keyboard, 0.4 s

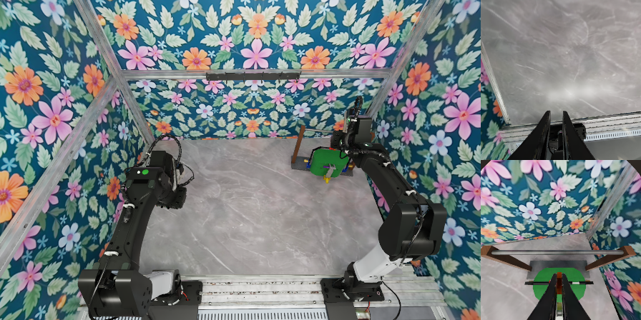R 396 617 617, 15 54 83, 99 -2 -17, 8. L -229 683 362, 4 97 25, 99 0 -16, 18. Camera 888, -1 78 63, 100 1 0

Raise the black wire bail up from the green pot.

R> d3 r6 w17 x8
